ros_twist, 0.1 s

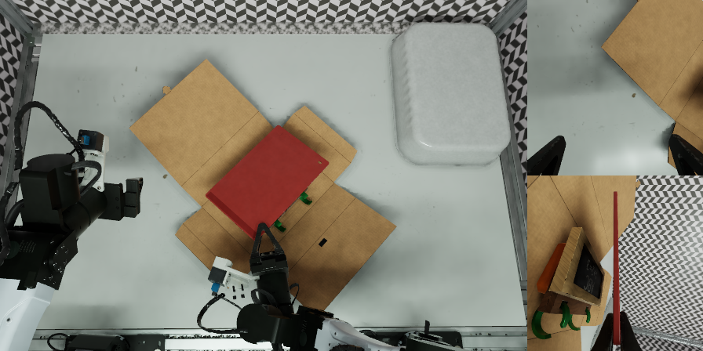R 235 1 107, 97 15 -20, 19 7 98, 5. L 323 275 167, 58 -8 -81, -13 -99 0, 91. Camera 155 7 851, 25 -1 -97, -1 -100 1

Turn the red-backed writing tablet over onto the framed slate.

right_twist: {linear: {x: -0.007, y: 0.009, z: -0.025}, angular: {x: -0.07, y: -0.03, z: -0.01}}
right_gripper: {position: 0.000}
left_twist: {linear: {x: 0.000, y: 0.000, z: 0.000}, angular: {x: 0.00, y: 0.00, z: 0.00}}
left_gripper: {position: 0.092}
